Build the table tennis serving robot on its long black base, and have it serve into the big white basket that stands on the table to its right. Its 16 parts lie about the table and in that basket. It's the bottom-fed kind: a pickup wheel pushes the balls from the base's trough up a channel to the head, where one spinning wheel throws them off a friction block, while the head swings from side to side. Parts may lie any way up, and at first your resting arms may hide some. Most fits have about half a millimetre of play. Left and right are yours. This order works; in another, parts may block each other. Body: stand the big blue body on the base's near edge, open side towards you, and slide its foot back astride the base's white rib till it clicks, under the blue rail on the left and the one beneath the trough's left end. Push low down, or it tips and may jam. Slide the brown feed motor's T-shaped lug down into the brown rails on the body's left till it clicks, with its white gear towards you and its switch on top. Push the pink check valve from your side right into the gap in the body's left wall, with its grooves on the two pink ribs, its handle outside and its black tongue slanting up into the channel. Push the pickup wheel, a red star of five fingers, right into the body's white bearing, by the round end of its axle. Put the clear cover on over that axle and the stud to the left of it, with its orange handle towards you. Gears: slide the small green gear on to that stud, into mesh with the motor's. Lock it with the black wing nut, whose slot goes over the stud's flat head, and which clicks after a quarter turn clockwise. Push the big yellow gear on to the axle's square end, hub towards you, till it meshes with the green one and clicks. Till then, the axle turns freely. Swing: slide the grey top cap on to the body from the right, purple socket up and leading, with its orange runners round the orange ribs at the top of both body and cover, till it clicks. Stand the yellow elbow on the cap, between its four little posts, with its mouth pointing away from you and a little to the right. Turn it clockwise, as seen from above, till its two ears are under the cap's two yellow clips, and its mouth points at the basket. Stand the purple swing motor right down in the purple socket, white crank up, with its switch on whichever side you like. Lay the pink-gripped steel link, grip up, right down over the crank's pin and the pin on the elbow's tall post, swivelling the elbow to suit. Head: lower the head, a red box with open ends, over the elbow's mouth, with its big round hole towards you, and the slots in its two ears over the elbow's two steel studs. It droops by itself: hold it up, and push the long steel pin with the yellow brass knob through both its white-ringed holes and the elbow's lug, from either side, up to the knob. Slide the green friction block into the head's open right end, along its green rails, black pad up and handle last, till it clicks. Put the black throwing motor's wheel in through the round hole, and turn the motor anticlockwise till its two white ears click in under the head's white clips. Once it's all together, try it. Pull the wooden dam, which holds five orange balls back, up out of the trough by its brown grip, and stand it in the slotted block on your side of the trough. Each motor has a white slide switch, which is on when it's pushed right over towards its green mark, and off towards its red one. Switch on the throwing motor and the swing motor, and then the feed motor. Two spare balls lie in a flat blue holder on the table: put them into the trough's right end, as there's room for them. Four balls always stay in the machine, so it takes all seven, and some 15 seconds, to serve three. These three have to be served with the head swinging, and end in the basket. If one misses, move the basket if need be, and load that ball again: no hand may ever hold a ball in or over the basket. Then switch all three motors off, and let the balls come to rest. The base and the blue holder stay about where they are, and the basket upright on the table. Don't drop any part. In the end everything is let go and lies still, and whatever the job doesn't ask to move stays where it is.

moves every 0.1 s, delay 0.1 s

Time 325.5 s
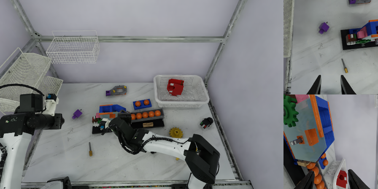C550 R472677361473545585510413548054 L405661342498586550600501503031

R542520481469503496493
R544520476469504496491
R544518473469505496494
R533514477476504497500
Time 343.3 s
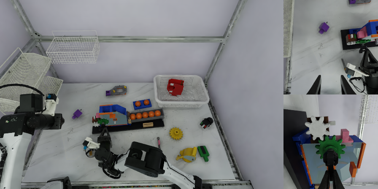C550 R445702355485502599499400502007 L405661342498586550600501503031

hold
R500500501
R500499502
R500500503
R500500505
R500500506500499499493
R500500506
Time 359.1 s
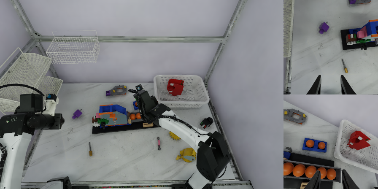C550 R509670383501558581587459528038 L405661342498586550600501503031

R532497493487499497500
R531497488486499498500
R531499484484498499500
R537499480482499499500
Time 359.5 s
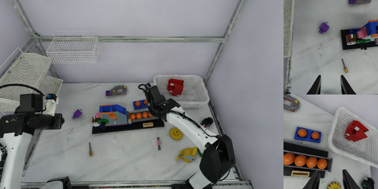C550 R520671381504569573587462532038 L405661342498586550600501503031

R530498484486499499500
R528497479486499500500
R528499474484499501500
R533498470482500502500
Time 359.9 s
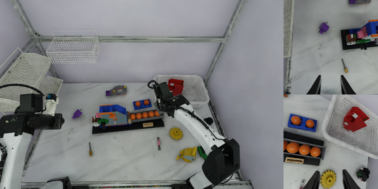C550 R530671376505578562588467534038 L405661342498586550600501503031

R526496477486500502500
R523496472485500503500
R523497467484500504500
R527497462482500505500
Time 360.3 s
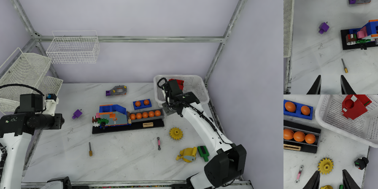C550 R539670370505585552590474534038 L405661342498586550600501503031

R529495457481502506500
R525494453480502507500
R520496454480501508500
R515513463478501508500
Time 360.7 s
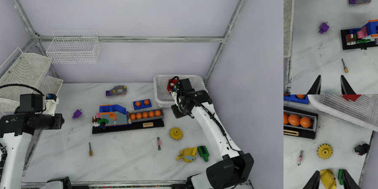C550 R550668360503592539594484531038 L405661342498586550600501503031

R511529472476501509500
R503542486478500507500
R498552497479499505500
R495555504482498503500
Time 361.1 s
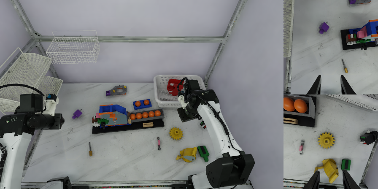C550 R554674356499597525596493528038 L405661342498586550600501503031

R496540506488498503500
R497538507491498503500
R498540506492498503500
R498546505491498502500
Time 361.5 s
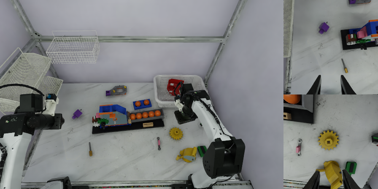C550 R553688358498599514596497529038 L405661342498586550600501503031

R498541504491498502500
R498536503493498502500
R499531501494498502500
R499530497494499502500
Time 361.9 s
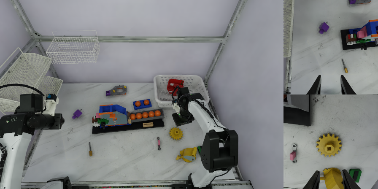C550 R553698360498599510596498529038 L405661342498586550600501503031

R500528496493499502500
R500525495493499502500
R500521495493499502500
R500520494493499502500
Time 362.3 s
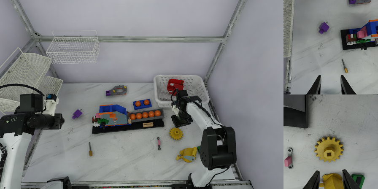C550 R553703361498600510596499529038 L405661342498586550600501503031

R499519493493499502500
R500520492493499502500
R500520491493499502500
R500518491493498502500
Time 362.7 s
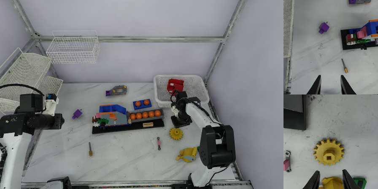C550 R553706361498600510596499529038 L405661342498586550600501503031

R500514492493498502500
R500512492493499502500
R500511491493499502500
R500510491493499502500
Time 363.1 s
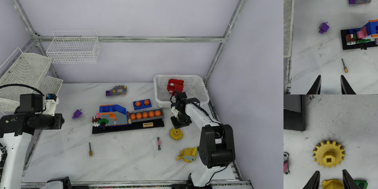C550 R553707362498600510596499529038 L405661342498586550600501503031

R500510490492499502500
R500510490492499502500
R500510490492499502500
R500510490492499502500
R500509490493499502500
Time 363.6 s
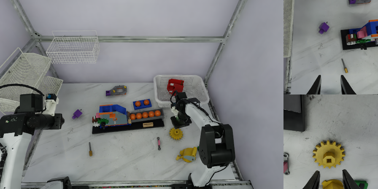C550 R553708362498600509596499529038 L405661342498586550600501503031

R500509490493499502500
R500509490493499502500
R500509490493499502500
R500509490493499502500
R500509490493498501500
R500506491494498501500
R500503493496499500500
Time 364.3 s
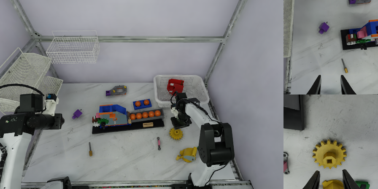C550 R553709361497600506596501529038 L405661342498586550600501503031

R500501495
R500501495
R500501496
R500501496
R500501496
R500501496
R500501496
R500501497
R500501497
hold
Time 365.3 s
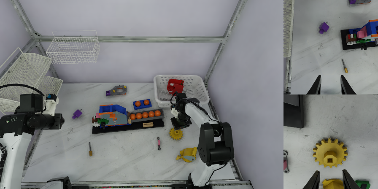C550 R553710360497600505596502529038 L405661342498586550600501503031

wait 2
R500508499
R500515498
R500519499
R500514503
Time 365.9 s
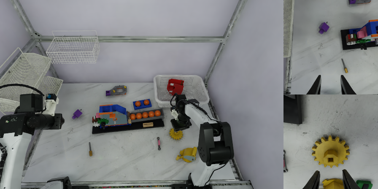C550 R553713358497600501596503529038 L405661342498586550600501503031

R500510507503499500500
R499508508504499500500
R499509507503499500500
R500509506
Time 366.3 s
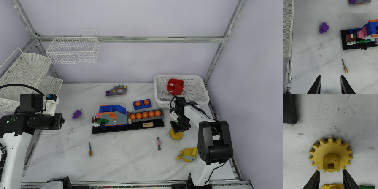C550 R553717358497600501595503530038 L405661342498586550600501503031

R500509506
R500509506
R500507505
R500504505
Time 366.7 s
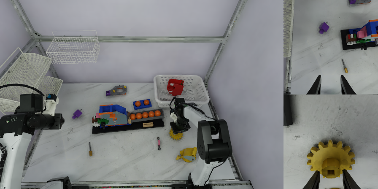C550 R553719358497600501595503530038 L405661342498586550600501503031

R500502505
R500501505
R500501505
R500501504
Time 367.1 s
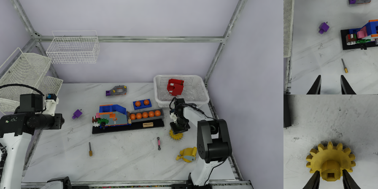C550 R553720358497600502595502530038 L405661342498586550600501503031

R500500504
R500500504
R500500504
R500500504
R500500504
R500500503
R500500503
hold
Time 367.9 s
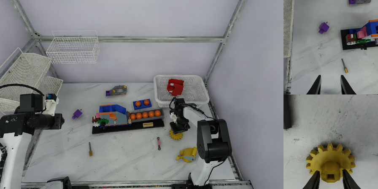C550 R553720359497600503595502530038 L405661342498586550600501503031

R500500501500500500461
R500500501500500500461
R500500501500500500473
R500500501501500500473
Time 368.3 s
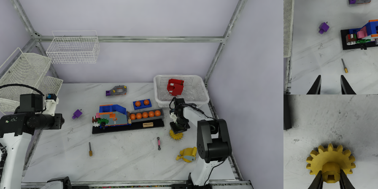C550 R553720359497600503595502530027 L405661342498586550600501503031

R500500501500500500473
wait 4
R500481502501500500490
R500463503502500500490
R500442502504500500490
R500427498507500500490
R501419487509499500490
R502419479509499500490
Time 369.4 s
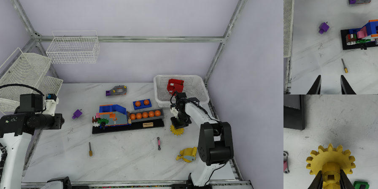C550 R552706361496600507595501530027 L405661342498586550600501503031

R503423472509499499490
R503427468509499498490
R498438478514497496490
R494447489518495493490
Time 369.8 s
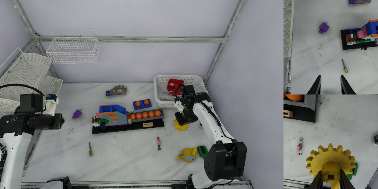C550 R553681354496598519595497532028 L405661342498586550600501503031

R486468509520494492490
R482482527522494491490
R485489533520497492490
R482493538522499494490
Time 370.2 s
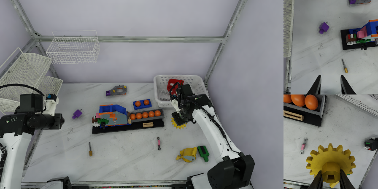C550 R546676356500594533590485542028 L405661342498586550600501503031

R478493541524500494490
R477494539523500496490
R472491540525500497490
R470487541527501499490
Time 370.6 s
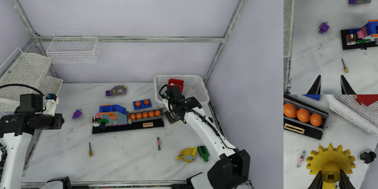C550 R539677363503589545586475544028 L405661342498586550600501503031

R470485537526501499490
R467483535527501501490
R464480533529502503490
R466479530528503504490
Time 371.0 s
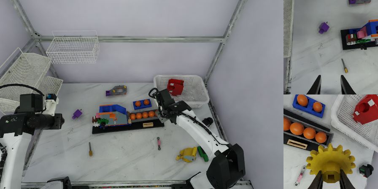C550 R527679370502579561582464544028 L405661342498586550600501503031

R462475526529503506490
R460472524530504508490
R463472520528504509490
R461470516529504511490
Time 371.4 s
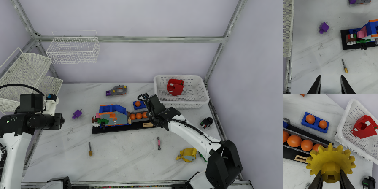C550 R516678373499569573580457541028 L405661342498586550600501503031

R461468512529505513490
R463467509528505514490
R463465503527506517490
R464464499528507519490
